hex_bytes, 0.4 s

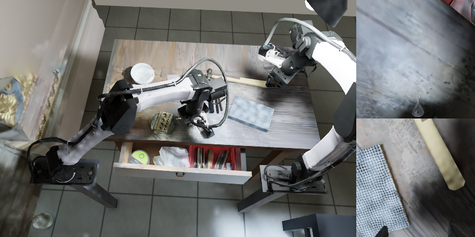R 351 751 541, -23 96 18, 66 1 76, 49. L 60 866 429, -3 100 -1, -85 -3 -52, 24. Camera 886, 1 89 45, 100 -1 0

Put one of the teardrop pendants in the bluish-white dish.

80080080080080080074D7FC82A867800800800BFC
